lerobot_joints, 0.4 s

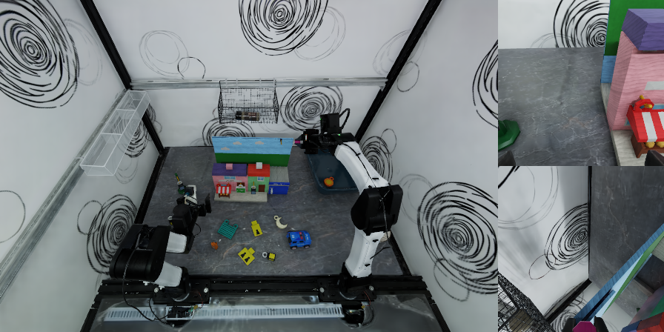R joints 7 113 109 -37 -23 97, 527 -166 267, 63 48 -61, -71 2 -71, 14. L joints -3 85 9 62 1 0, 350 278 110, 97 -8 -24, -8 -100 1, 89. Camera -128 55 890, 64 0 -77, -1 -100 0
{"right_j1.pos": 6.7, "right_j2.pos": 112.6, "right_j3.pos": 108.7, "right_j4.pos": -37.5, "right_j5.pos": -23.4, "right_j6.pos": 97.4, "right_grip.pos": 15, "left_j1.pos": -3.4, "left_j2.pos": 85.3, "left_j3.pos": 9.4, "left_j4.pos": 61.7, "left_j5.pos": 0.6, "left_j6.pos": -0.2, "left_grip.pos": 100}

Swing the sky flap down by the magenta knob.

{"right_j1.pos": 7.2, "right_j2.pos": 106.1, "right_j3.pos": 98.3, "right_j4.pos": -32.6, "right_j5.pos": -22.8, "right_j6.pos": 97.6, "right_grip.pos": 0, "left_j1.pos": -3.3, "left_j2.pos": 85.3, "left_j3.pos": 9.4, "left_j4.pos": 61.7, "left_j5.pos": 0.6, "left_j6.pos": -0.2, "left_grip.pos": 100}
